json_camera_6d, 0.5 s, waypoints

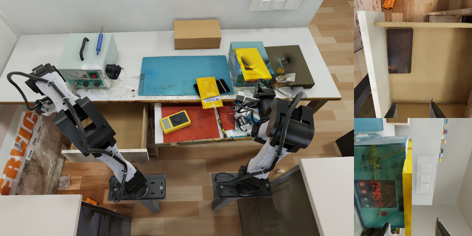R 347 -140 894, -2 -88 48, -3 -48 -88, 45. L -392 1 831, -4 50 87, -3 -87 50, 32. Camera 871, -2 -48 -87
{"right": {"position": [0.347, -0.140, 0.894], "rotation": [-0.999, 0.034, 0.016, -0.031, -0.483, -0.875], "gripper": 0.045}, "left": {"position": [-0.392, 0.001, 0.831], "rotation": [-0.999, 0.006, -0.049, -0.030, -0.868, 0.496], "gripper": 0.032}}

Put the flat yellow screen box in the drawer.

{"right": {"position": [0.346, -0.177, 0.919], "rotation": [-1.000, 0.014, 0.006, -0.012, -0.495, -0.869], "gripper": 0.046}, "left": {"position": [-0.392, 0.001, 0.831], "rotation": [-0.999, 0.006, -0.048, -0.028, -0.869, 0.495], "gripper": 0.032}}
